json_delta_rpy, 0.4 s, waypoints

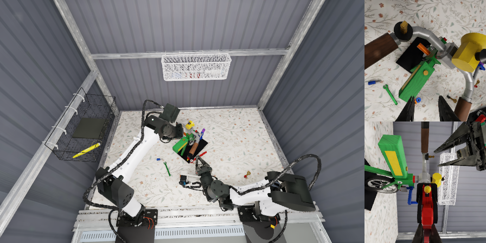R 214 -6 211, 96 26 5, -6 3 100, 7. L 329 88 250, 40 -32 -86, -10 -95 31, 32. Camera -118 74 898, 64 -1 -77, -3 -100 -1

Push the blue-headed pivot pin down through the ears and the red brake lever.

{"right": {"position": {"x": 0.0, "y": -0.1, "z": 0.2}, "rotation": {"roll": 0.1, "pitch": 0.0, "yaw": 0.0}, "grip": 0.00}, "left": {"position": {"x": -31.2, "y": 83.2, "z": -52.1}, "rotation": {"roll": -1.7, "pitch": 13.1, "yaw": 28.1}}}
